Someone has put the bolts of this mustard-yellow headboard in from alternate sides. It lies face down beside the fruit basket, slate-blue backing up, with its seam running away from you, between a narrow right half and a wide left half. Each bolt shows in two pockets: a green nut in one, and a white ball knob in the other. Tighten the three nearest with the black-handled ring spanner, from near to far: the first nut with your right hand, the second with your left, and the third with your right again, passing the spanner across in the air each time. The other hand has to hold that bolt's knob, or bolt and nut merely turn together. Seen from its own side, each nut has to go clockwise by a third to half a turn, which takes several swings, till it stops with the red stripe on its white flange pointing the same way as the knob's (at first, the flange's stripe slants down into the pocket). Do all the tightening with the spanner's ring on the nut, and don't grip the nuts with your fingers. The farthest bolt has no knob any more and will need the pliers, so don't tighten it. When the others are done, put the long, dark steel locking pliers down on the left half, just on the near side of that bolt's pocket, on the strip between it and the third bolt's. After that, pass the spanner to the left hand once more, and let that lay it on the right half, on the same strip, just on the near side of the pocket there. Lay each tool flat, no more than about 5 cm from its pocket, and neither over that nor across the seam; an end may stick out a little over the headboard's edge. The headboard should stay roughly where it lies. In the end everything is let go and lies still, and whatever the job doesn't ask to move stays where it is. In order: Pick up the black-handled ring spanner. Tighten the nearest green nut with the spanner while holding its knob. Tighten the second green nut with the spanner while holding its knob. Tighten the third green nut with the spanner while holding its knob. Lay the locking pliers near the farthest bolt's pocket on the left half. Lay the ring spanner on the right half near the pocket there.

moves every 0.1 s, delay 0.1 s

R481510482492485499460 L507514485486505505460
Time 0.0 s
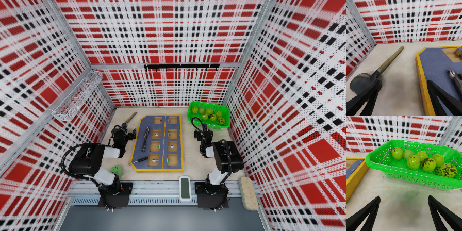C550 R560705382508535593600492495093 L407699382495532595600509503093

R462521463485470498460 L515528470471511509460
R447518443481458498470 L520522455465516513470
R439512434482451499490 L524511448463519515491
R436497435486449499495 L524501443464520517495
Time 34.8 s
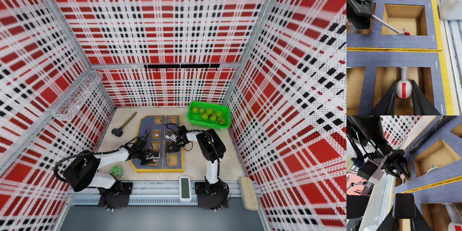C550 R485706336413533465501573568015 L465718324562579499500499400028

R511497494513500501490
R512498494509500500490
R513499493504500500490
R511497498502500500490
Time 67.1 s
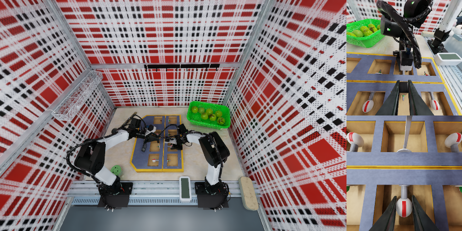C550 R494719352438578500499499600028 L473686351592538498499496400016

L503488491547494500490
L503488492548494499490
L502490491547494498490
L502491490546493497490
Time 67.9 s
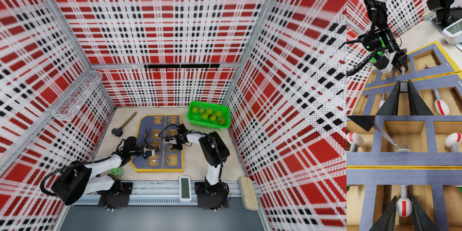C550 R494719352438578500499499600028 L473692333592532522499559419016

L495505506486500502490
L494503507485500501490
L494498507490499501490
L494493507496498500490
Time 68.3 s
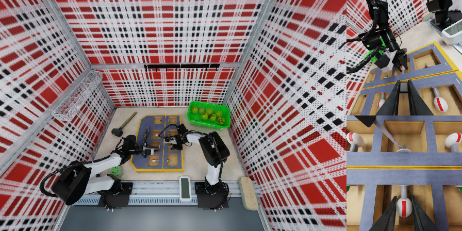C550 R494719352438578500499499600028 L472691335592533518498552415016

L495492506500498500490
L495490506502497499490
L498497505501498500490
L500504505500498501490
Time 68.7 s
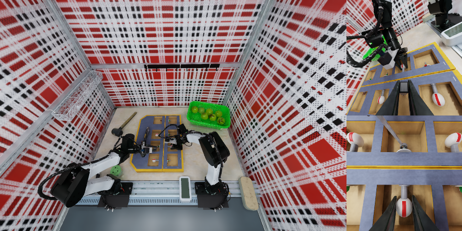C550 R494719352438578500499499600028 L470690335592534519499550413016

L501503504
L501503504
L500503505
L500503505
L500503505
L500503505
L500503505
L500503504
L500502505
L500502505501497501490
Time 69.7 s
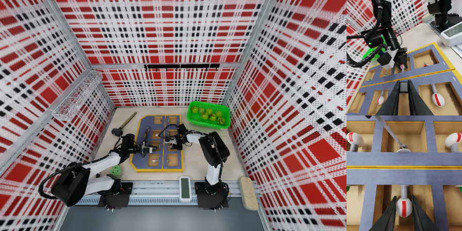C550 R494719352438578500499499600028 L470690335592534518499549413016

L499501505501497501490
L499501504501497501490
L499501504501497501490
L499501504502498501490
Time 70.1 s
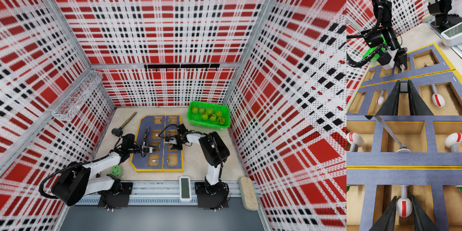C550 R494719352438578500499499600028 L470690336592534518499549413016

L499501503
L498501503
L498502503
L498502502
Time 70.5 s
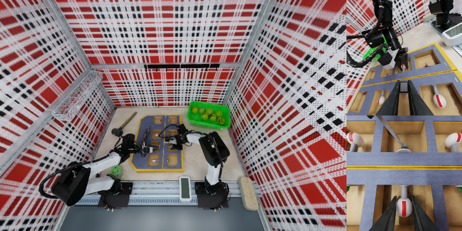C550 R494719352438578500499499600028 L470690336592534519500550413016

L499502501
hold
hold
hold
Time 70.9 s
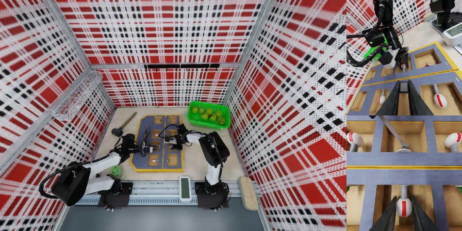C550 R494719352438578500499499600028 L470690336592534520500550413016

L498505499484501502490
L497508498469502504490
L497501505461502503490
L496499508455502501490
L496499509455501501490
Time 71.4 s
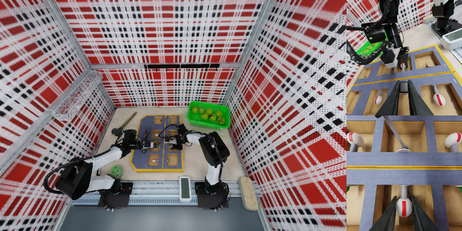C550 R494719352438578500499499600028 L471689341591538513499534406016

L496499511455501500490
L496500511455500500490
L495501512455500500490
L495502511456500500490
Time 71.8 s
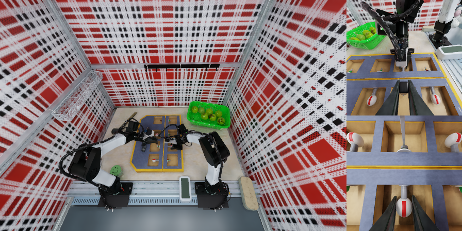C550 R494719352438578500499499600028 L471687350591540499499501400016

L495502511455500500490
L496503513457500499490
L496504515458500499490
L497505516466499497490
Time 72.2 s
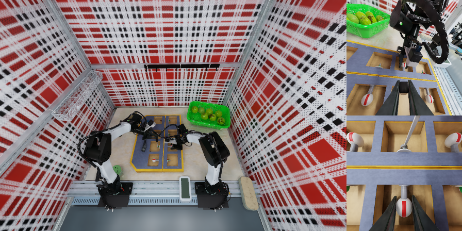C550 R494719352438578500499499600028 L470689360591539486500467406016

L497505517473498496490
L498501509485499497490
L499498504495500498490
L500496499
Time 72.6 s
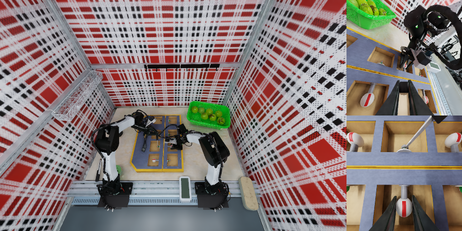C550 R494719352438578500499499600028 L470691366592534480501447415016

L500496498
L499496498
L499496498
L499496498
L499496499
L500496499
L500496499
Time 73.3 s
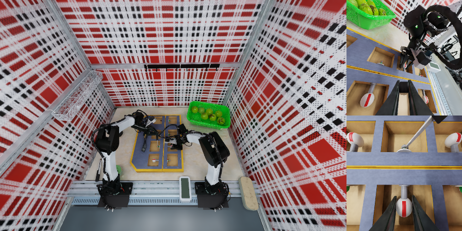C550 R494719352438578500499499600028 L470691366592534479500447415016

L500497500
L500497500
L500497500
L500497500
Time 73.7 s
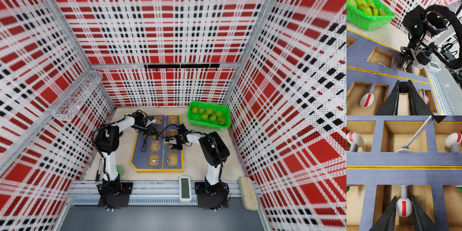C550 R494719352438578500499499600028 L470691366592534479500448415016

L500497500
L500498500
hold
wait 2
L502497499
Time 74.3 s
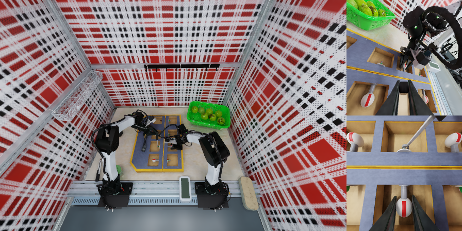C550 R494719352438578500499499600028 L470691366592533479500448415016

L505495499498500498490
L506497499
L508498500
L509499500500501500490
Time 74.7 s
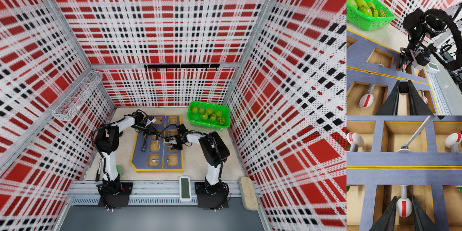C550 R494719352438578500499499600028 L470690366592532479500446416016

L509500500
L511500499500502501490
L513500498
L510499498
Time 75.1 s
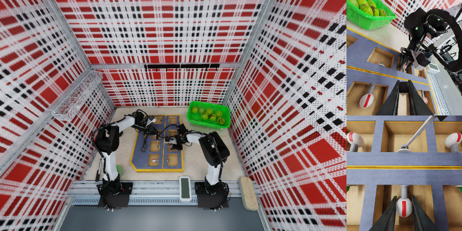C550 R494719352438578500499499600028 L471691366592534479501446416016

L507499499
L505498499
L505498500
L505498500
L506498500
L506498500
L505498500
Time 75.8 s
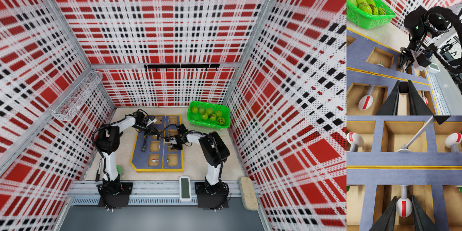C550 R494719352438578500499499600028 L472691366591535479501446416016

L505498499
L504498499
L503498500
hold
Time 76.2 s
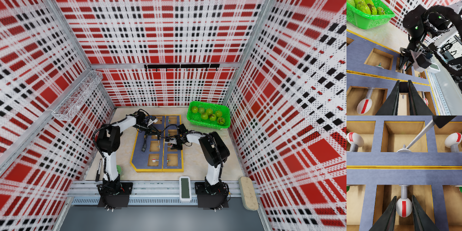C550 R494719352438578500499499600028 L473691366591535478500447415016

L498499501
L498499500
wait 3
L503495501514499499490
L506492503528498500490
L505487495538498501490
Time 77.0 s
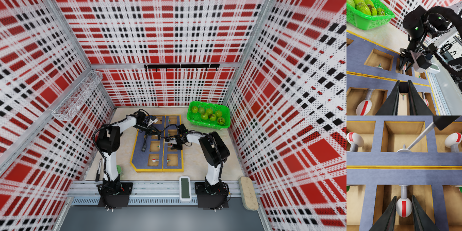C550 R494719352438578500499499600028 L473690365592533480500449414016

L505483491545498502490
L505484489546498503490
L504485488545497502490
L504487488545497502490
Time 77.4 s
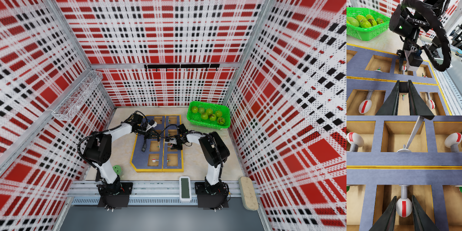C550 R494719352438578500499499600028 L473687356592538492500479402016

L503488488546496501490
L503489488546496501490
L503489488546495500490
L502490489546495500490
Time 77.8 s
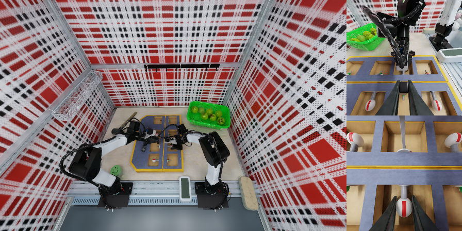C550 R494719352438578500499499600028 L473687347592539505500512401016

L502490490547494499490
L502492490546494499490
L501493489545494498490
L500500487536496499490
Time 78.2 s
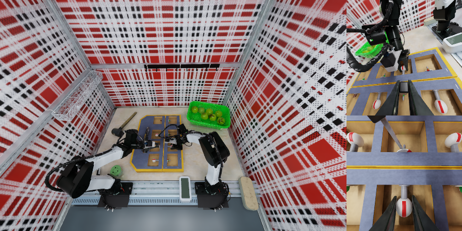C550 R494719352438578500499499600028 L473689339592536515500540408016

L499507483527497500490
L498509492510499501490
L496511498494500503490
L494507504488500502490
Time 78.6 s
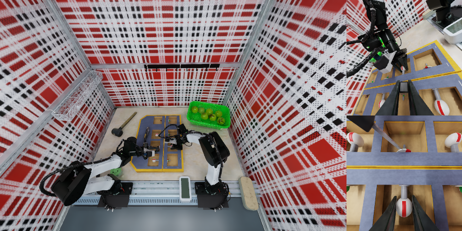C550 R494719352438578500499499600028 L473692334592533521499557418016

L493505505487500502490
L492500505493498501490
L491495506498497501490
L491493504501497501490
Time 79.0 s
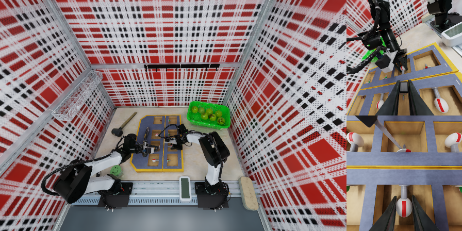C550 R494719352438578500499499600028 L472690336593534517498550414016

L492490504504496500490
L494497502503497501490
L497503501502497501490
L498504502502497501490
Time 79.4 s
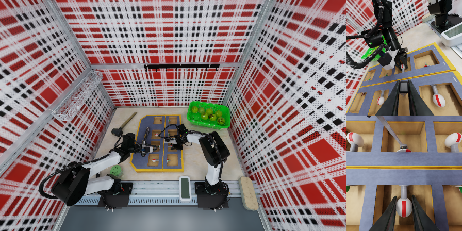C550 R494719352438578500499499600028 L470690336592534518499549413016

L498504502502497501490
L497504503502497501490
L497504503502497501490
L497504503502497501490
L498504502502497501490
L498503503502497501490
L498501504502497501490
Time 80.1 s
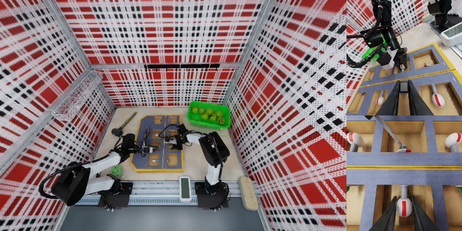C550 R494719352438578500499499600028 L470690335592534518499549413016

L498501504502497502490
L498501504501497502490
L498501504501497502490
L499501503
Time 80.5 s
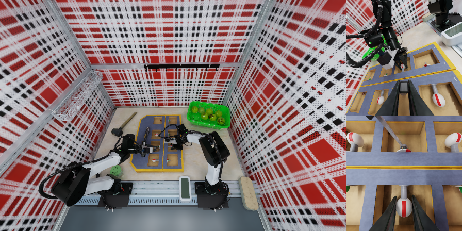C550 R494719352438578500499499600028 L470690336592534519500550413016

L499501502
hold
hold
hold
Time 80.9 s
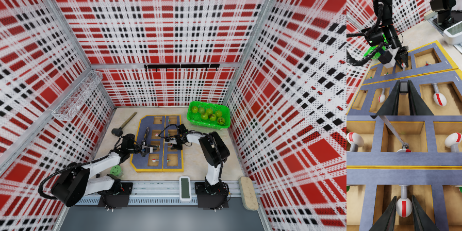C550 R494719352438578500499499600028 L470691336591535521500550413016

hold
hold
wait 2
L499502500486502500490
L498505499470503501490
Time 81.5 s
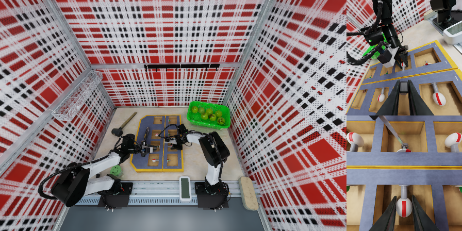C550 R494719352438578500499499600028 L470691336591536520500549413016

L499501505461503501490
L498499509456502500490
L497500511455502500490
L497500511455502500490
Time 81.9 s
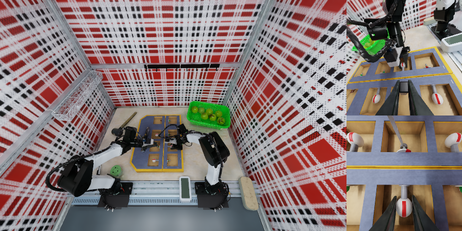C550 R494719352438578500499499600028 L470688343591540510499525403016

L497502512456502499490
L497502512457501499490
L496504512457501498490
L496504512457500498490
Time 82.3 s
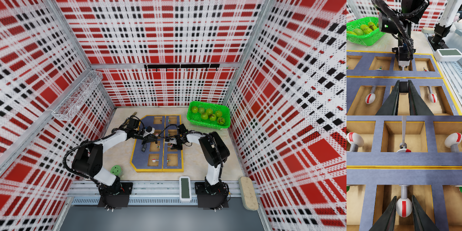C550 R494719352438578500499499600028 L470687354591542495500487401016

L497505514458500497490
L498506516459500497490
L499507518466500496490
L499508519473499494490
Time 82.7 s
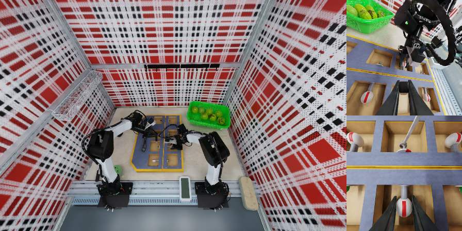C550 R494719352438578500499499600028 L470689362590540484502459409016

L499502510485499495490
L500499504495500496490
L501497500499500496490
L501497500499500496490
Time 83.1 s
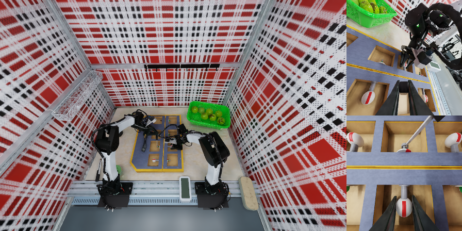C550 R494719352438578500499499600028 L470691366591536480502447415016

L501497500499500497490
L501497499498500497490
L501497499498500497490
L501497499498500497490
L501497499498500497490
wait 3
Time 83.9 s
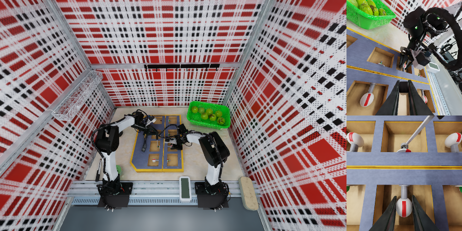C550 R494719352438578500499499600028 L470690366592534479501447415016

hold
hold
hold
hold
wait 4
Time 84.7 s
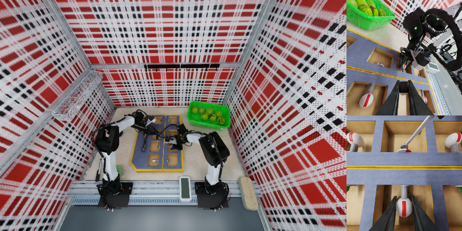C550 R494719352438578500499499600028 L470690366592533479500446416016

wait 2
L502500501500500500490
L505498502500501499490
L507499502
L508500502
L508500500501501501490
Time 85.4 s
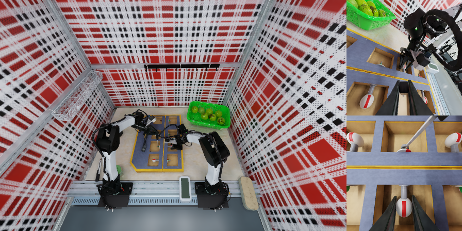C550 R494719352438578500499499600028 L471691367592532479500446416016

L509499500
L510500499
L511500498502502502490
L508499499502501501490
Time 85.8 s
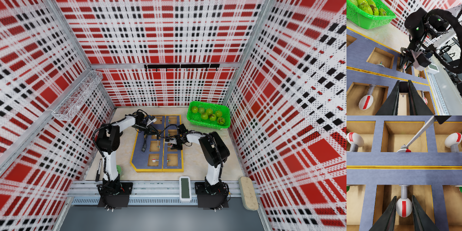C550 R494719352438578500499499600028 L471691367592533479500445417016

L505498500
L502498500
L503498500
L503498499
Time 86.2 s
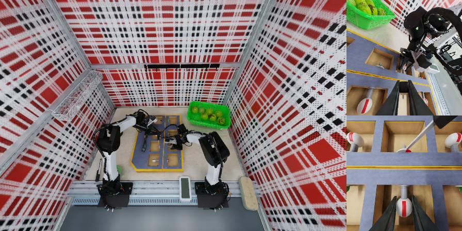C550 R494719352438578500499499600028 L473691366592533478500445416016

L503498499
L503498499
L502499500
hold
hold
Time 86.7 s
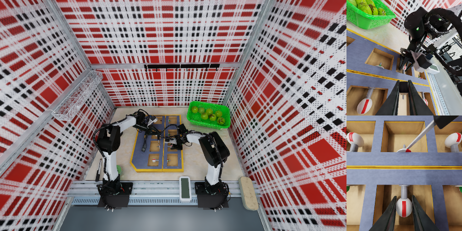C550 R494719352438578500499499600028 L473691367592533478500445417016

hold
hold
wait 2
L502495501515499501490
L505491502529499501490
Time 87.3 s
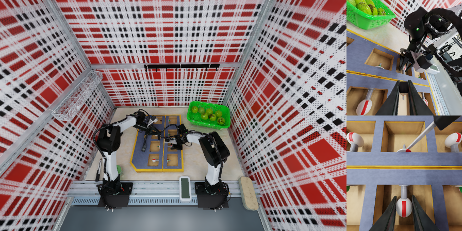C550 R494719352438578500499499600028 L473691366592533479500446416016

L505486495538499501490
L505485493542498501490
L503486492542497500490
L503486492542497500490
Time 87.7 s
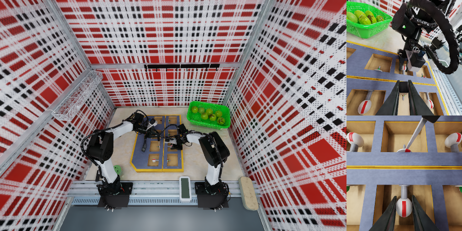C550 R494719352438578500499499600028 L474687358592539490500474403016

L503488492541497500490
L502488492542497500490
L502490490541497499490
L501492489540497499490
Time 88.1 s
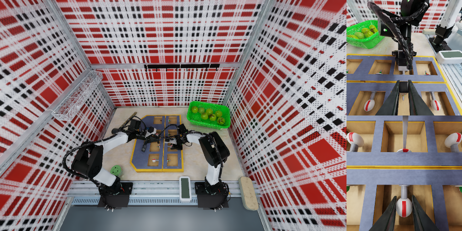C550 R494719352438578500499499600028 L474686348592540503500507400016

L500496487533498499490
L500500485527498500490
L500504491514500501490
L499507496503502501490
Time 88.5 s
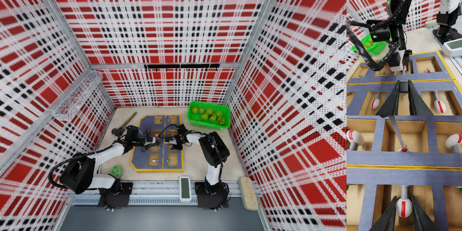C550 R494719352438579500497498600028 L474687343591538513502528404016

L497506501494503501490
L496507501490503501490
L495505503488504501490
L493505506487502501490
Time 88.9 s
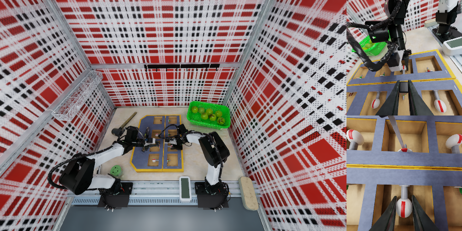C550 R494719352438579500497497600028 L473687343592539510500527404016

L492504506489501501490
L492504505492501501490
L491500502497501500490
L490495501500502499490
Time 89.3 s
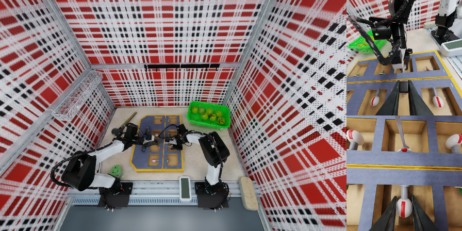C550 R494719352438579500497498600028 L471687345591540508500521402016

L490492500
L489489499502502499490
L490489500503501498490
L491490502503501498490
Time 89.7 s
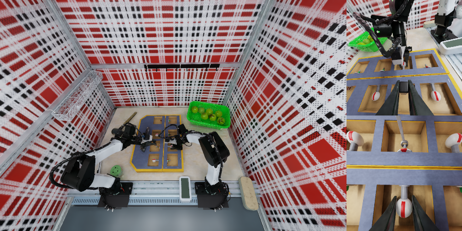C550 R494719352438578500499499600028 L468687345591540508500520402016

L495498502500501499490
L498507500497501500490
L500506500497501500490
L500505500
